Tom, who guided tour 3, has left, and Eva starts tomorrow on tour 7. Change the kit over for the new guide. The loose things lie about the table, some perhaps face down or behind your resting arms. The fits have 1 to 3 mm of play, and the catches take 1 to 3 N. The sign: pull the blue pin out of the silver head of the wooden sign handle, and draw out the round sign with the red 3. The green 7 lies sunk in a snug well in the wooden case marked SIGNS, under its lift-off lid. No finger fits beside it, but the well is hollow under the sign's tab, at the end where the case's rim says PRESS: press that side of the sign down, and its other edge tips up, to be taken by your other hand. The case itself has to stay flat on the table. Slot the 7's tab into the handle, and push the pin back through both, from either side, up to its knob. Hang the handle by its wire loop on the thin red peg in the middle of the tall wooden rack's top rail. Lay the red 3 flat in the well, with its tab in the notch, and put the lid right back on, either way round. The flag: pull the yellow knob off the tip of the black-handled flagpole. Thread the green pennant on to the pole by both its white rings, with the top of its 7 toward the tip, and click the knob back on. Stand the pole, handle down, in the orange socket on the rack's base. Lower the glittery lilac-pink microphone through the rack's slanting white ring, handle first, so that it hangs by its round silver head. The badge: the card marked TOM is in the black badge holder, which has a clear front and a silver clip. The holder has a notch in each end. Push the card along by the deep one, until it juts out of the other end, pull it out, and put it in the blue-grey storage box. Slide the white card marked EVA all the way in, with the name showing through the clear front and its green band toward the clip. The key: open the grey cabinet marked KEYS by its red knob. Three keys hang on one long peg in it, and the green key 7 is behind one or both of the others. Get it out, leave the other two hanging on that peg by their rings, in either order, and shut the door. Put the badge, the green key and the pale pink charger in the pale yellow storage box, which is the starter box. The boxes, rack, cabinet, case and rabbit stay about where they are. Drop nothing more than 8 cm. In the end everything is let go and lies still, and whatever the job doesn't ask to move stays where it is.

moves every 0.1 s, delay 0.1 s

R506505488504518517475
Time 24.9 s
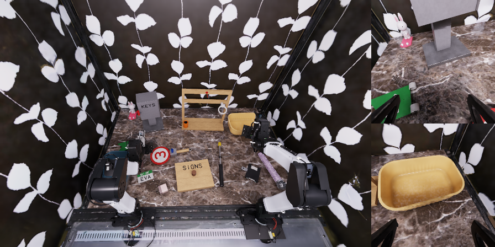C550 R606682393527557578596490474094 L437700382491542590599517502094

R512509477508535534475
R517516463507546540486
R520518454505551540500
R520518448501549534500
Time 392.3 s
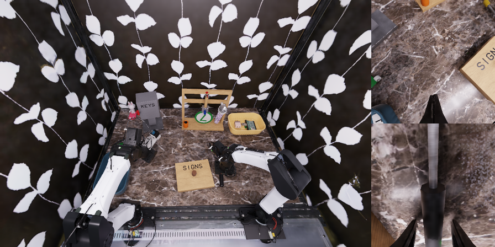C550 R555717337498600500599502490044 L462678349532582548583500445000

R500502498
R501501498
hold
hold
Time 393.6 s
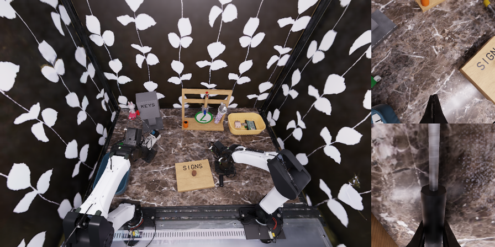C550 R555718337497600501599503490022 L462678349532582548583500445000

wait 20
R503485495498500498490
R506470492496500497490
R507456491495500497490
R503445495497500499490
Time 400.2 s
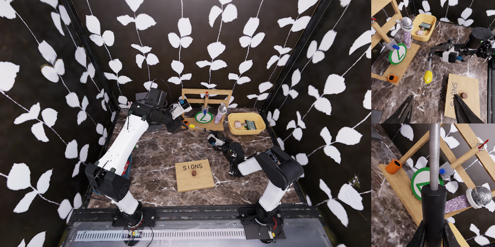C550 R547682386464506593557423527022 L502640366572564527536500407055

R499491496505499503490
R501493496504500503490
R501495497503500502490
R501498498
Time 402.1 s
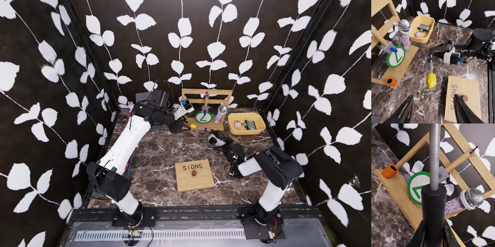C550 R547680385463500593559423524022 L505642366573563526534500406056

L513514512502497499500
L512514512502497500500
L512515512501497500500
L511517511500497501500
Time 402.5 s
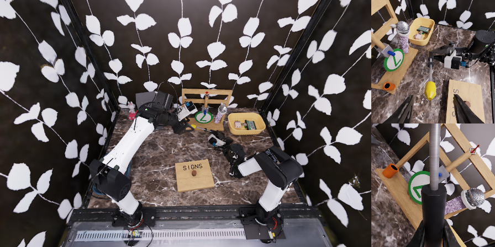C550 R547680385463501593559423524022 L509645368574561527534500406056

L511518510499497501500
L507516507499497502500
L503512506499497502500
L501509505500497502500
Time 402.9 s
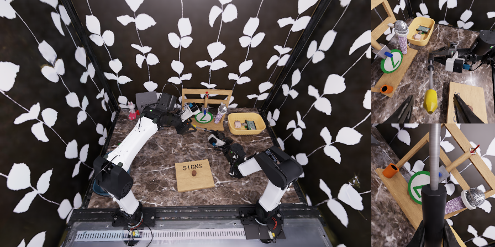C550 R547680385463501593559423524022 L512648369574562527534499406056

L500508504500497501500
L500508504500497501500
L500508504500497501500
L500506503
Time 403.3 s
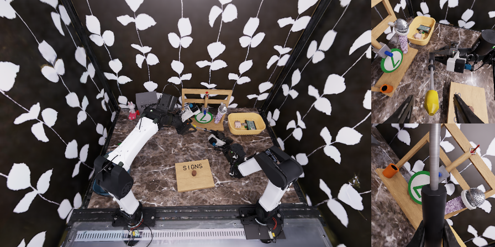C550 R547680385463501593559423524022 L512649370573562527536499407056

L500502502
hold
hold
hold
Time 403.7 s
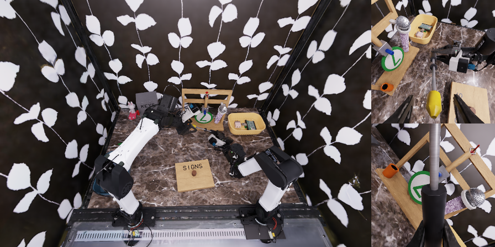C550 R547680385463501593559423524022 L512650371573563529537500407056

hold
hold
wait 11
L500499499500501500460
L500499499500500500460
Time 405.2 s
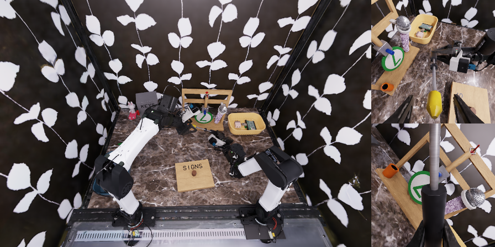C550 R547680385463501593559423524022 L512650371572563529537500407037

L500499499500500500476
L500499499500500500493
L500499499500500500494
L500500499500500500494
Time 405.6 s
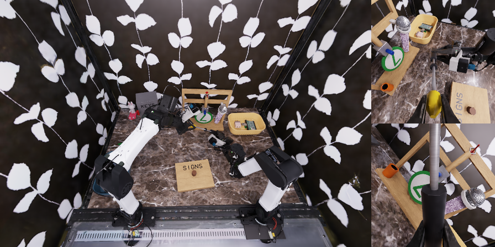C550 R547680385463501593559423524022 L512650371572563529537500407020

L500499500500500500504
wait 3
R500500500 L496497499
R501501500 L493494497
R502502501 L490491496
R503502501 L489489496
R505504502 L488488496
R506505502 L486486497
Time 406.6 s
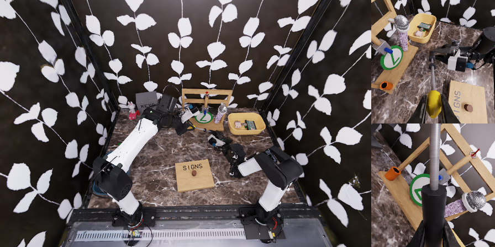C550 R546679385460500592559423526022 L511649368572563527536499407020

R507506503 L484484498
R508507503498503500490 L482482498501499500500
R509508504498504500490 L480479498
R511509505497505500490 L479478498
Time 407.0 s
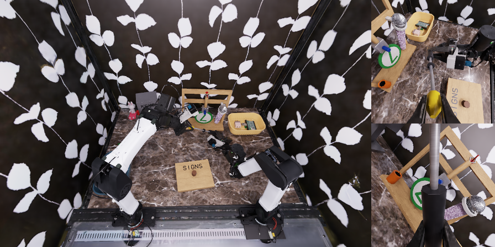C550 R544678384457498590558423526022 L509648367572564525535498406020

R514512506496506500490 L482480499502499499500
R516514507495507499490 L484482500503498499500
R518515508495509499490 L486483501503498499500
R519517508494509499490 L487484501503498499500
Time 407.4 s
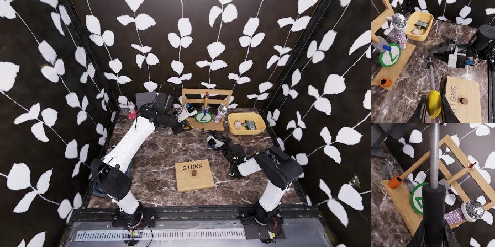C550 R543677383454496589558423526022 L508647367572564524534497406020

R519517508494509499490 L488484502503498499500
R519517508494510499490 L488485502503498499500
R519517509494510499490 L488485502503498499500
R519518509494510499490 L488485502503498499500
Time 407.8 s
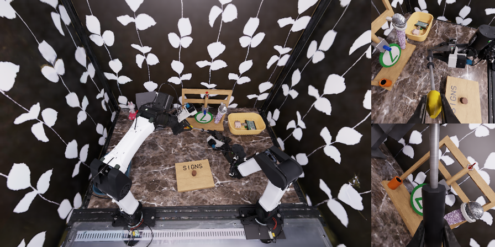C550 R542676383454495589558423525022 L508646366573564524534497406020

R520518509494510499490 L488485502503497499500
R520518509494510499490 L488485502503497499500
R518516508494509499490 L489487502503497499500
R516515507495507499490 L490489502504496499500
R514514506495506499490 L491490501504496500500
R512512505496505499490 L492492502504495500500
R511512505496505500490 L494494503504495500500
R510511505496505500490 L495496504504495500500
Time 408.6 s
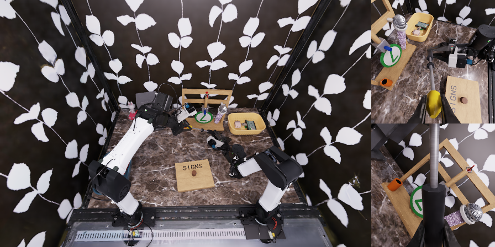C550 R542675383453494588558423525022 L507646366572564526535499406020

R509509504497504500490 L496498504504495501500
R507508503498503500490 L499501505503495501500
R506508503498502500490 L498503505501494500500
R505507503 L498502505499494500500
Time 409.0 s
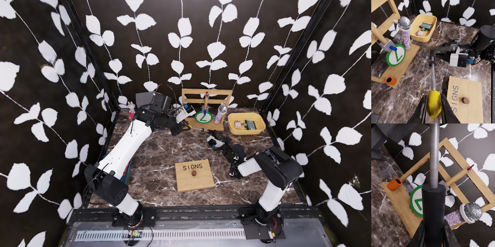C550 R542676383453494588558423526022 L506645365571563531538502408020

R505507503 L494499504497494499500
R505507503 L492497502495493499500
R505507503 L489494501494492498500
R505507503 L488492499493492498500
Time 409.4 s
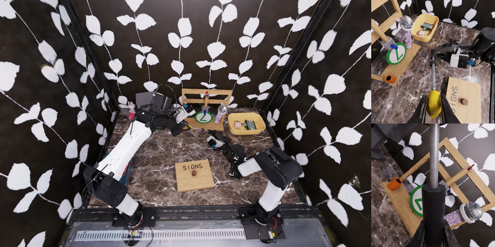C550 R542676383453494588558423526022 L505644365571563532542498409020

R505507503498502500490 L487491498492492497500
R503504502 L487489499493492497500
L488488498493493496500
L489487498493493496500
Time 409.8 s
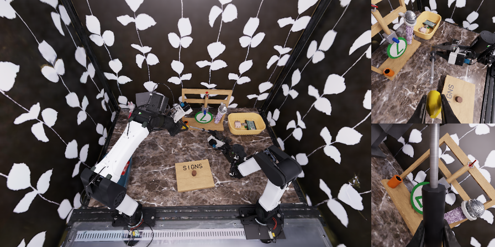C550 R544677384454495589559423526022 L502643363569564532548492413020

L492489499495495496500
L495492500497497497500
L498494501
L498495502
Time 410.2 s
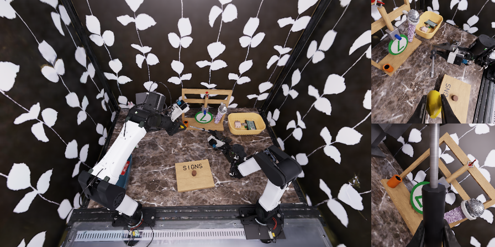C550 R544677384455495589559423526022 L500641362569564532551488415020

L498495503
L499495503
L499495503
L500498502
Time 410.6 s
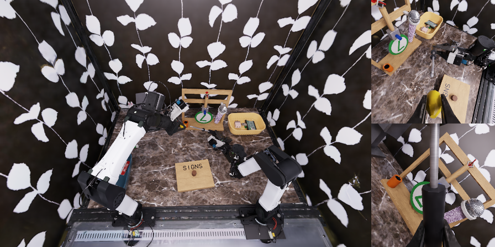C550 R544677384455495589559423526022 L500640363570564533552487415020

L500500502
L500502502
L501502502
L501502502
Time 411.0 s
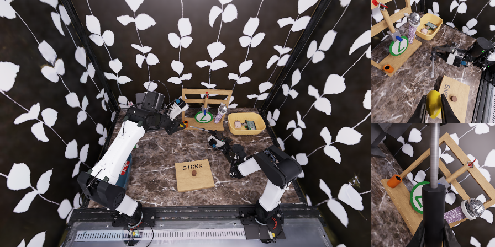C550 R544677384455495589559423526022 L500639363570563533552487415020

L501502501
L501503501
L501503501
L501503501
L500502501
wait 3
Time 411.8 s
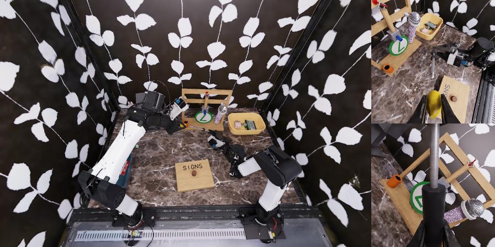C550 R544677384455495589559423526022 L500640363570563533552486415020

hold
L489528505493492508500
L478555511485484515500
L466580515479475523500
L457594517475470528500
L451595517476468531500
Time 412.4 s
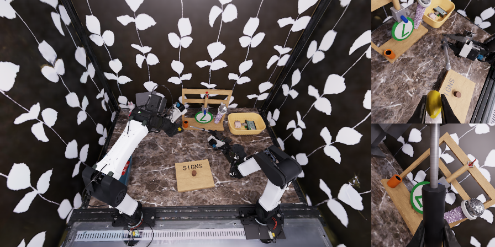C550 R544677384455496589559423526022 L494657366554578531567482428020

L448590516478467532500
L450586513480468531500
L453584510480470530500
L459583506481475528500
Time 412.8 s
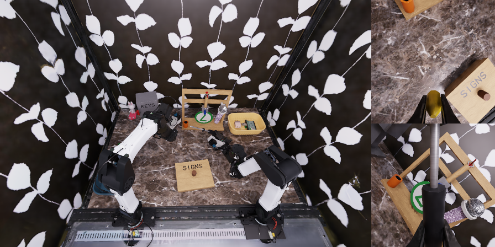C550 R544677384455496589559423526022 L483684371521595521588490454020

L464581503482480525500
L476574500487488517500
L486567499492495509500
L492549498497498505500
